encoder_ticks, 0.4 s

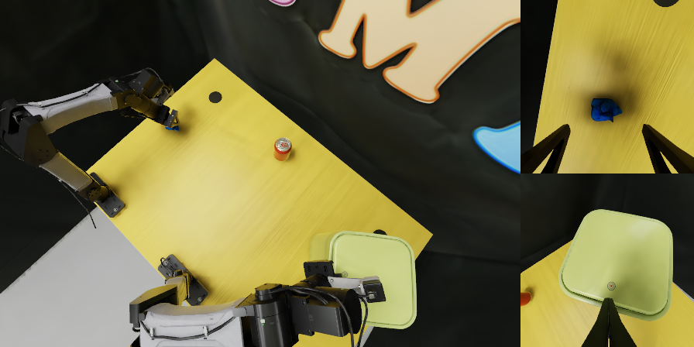R joints -39 102 121 -64 0 -1, 359 -522 339, 54 -43 -72, -63 -78 -1, 0. L joints 2 104 76 -49 1 -17, 383 247 76, 22 1 -98, 32 -95 7, 92. Camera 313 -319 898, 18 17 -97, 67 -74 0
1604,3213,3429,1316,2052,2042,0,2076,3235,2915,1492,2057,1855,92

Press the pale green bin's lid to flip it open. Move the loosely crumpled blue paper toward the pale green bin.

1597,3230,3419,1341,2045,2035,0,2072,3314,2951,1460,2059,1847,92
